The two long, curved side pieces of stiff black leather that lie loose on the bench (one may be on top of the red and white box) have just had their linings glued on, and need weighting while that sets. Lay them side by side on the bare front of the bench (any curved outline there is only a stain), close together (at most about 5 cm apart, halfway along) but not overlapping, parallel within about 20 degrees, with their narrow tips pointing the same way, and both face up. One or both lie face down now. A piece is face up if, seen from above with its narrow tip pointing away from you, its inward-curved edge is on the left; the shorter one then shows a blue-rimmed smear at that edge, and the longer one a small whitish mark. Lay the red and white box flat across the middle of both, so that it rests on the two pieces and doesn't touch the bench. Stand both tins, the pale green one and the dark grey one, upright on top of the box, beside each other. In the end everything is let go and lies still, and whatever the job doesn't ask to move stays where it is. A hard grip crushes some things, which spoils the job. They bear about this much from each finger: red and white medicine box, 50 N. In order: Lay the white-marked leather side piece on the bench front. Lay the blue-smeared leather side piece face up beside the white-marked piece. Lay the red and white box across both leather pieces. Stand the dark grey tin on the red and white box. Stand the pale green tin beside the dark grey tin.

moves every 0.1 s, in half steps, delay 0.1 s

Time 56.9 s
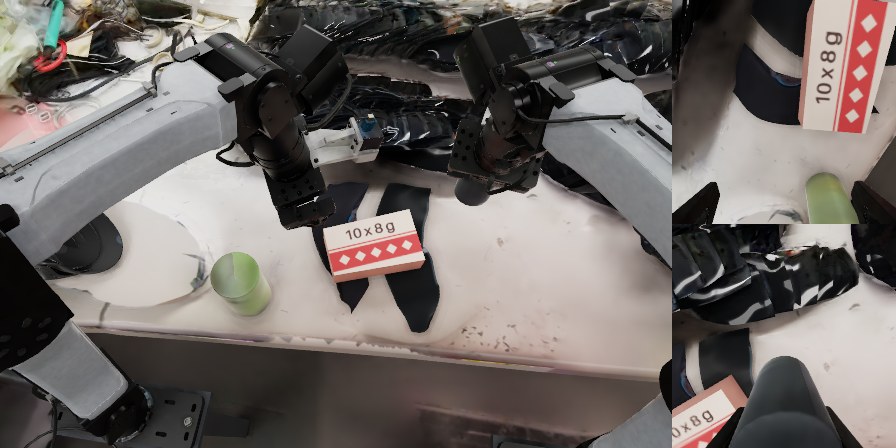C565 R546640335508596528596500472052 L486640327514598510532505405092

R443506473494506497490 L445474491497502494500
R441506469494506497490 L439476489497500494500
R429506465496506496490 L425474486498498493500
R440504470494504497490 L440474487500500494500
R443506464494504497490 L443474481501500493500
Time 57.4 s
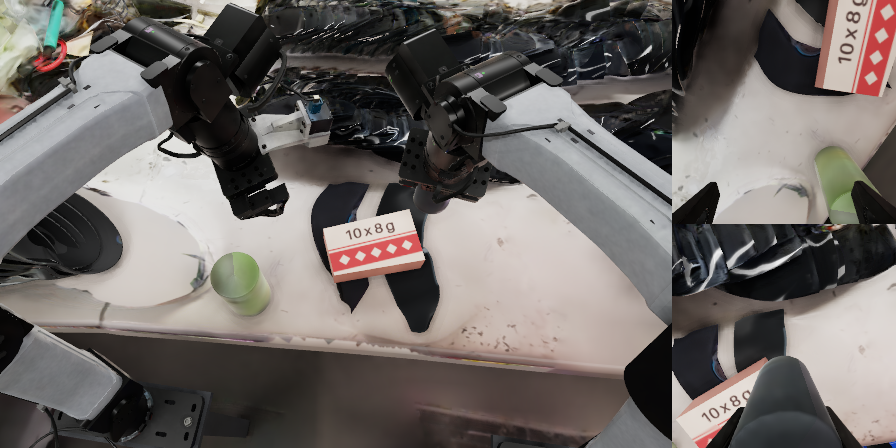C565 R531640332507596527596501472052 L472635329516598512538505408092

R445506462496506496490 L443478479501500493500
R435506457496504496490 L430480475498498493500
R445506462496502496490 L444480480500500494500
R445508462 L447480474501500493500
R447510460498502496490 L443484467501498493500
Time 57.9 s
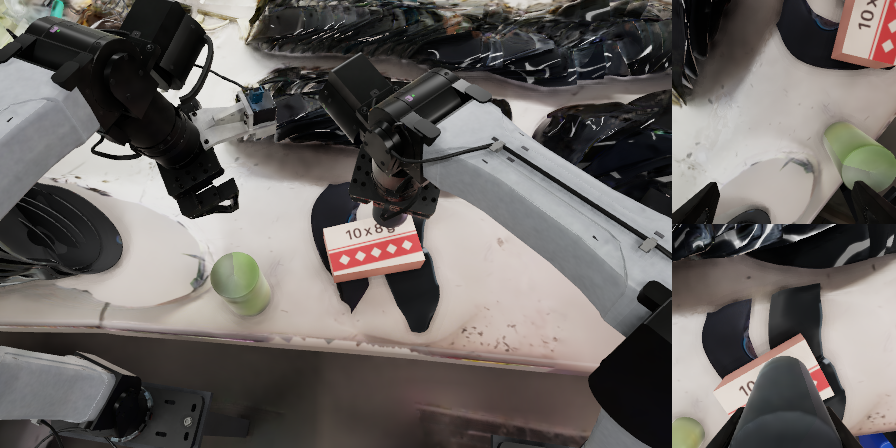C565 R516640327506596527596502472052 L459631327517597516544507410092

R437510456 L431484462503494491500
R451510459 L450484471501498493500
R453518463498500496490 L454486467504498493500
R455528463500500497490 L450490463504496493500
R470540468 L450492460503494494500
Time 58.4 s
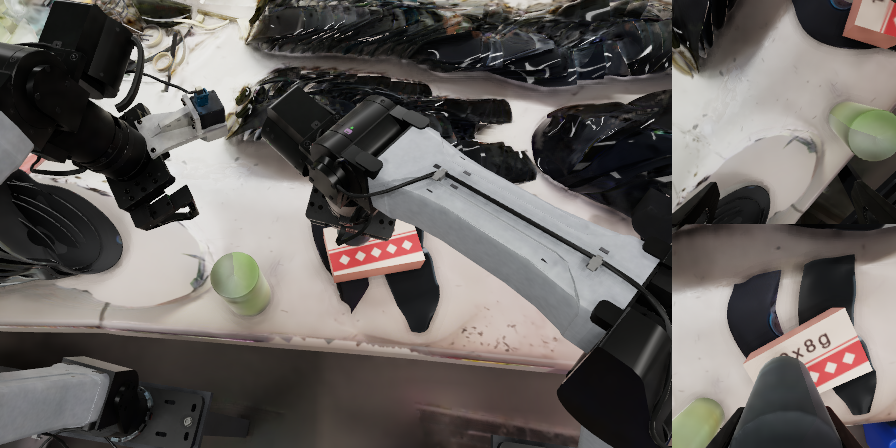C565 R504642320505596528596503474052 L446628323518596521551509414092

R480552469498498493490 L461490465504496493500
R500554477497500492490 L488494478501502493500
R511550486496502490490 L501504484497506494500
R511538488497502492490 L507504490497506494500
R510530490498500493490 L508504491498506496500
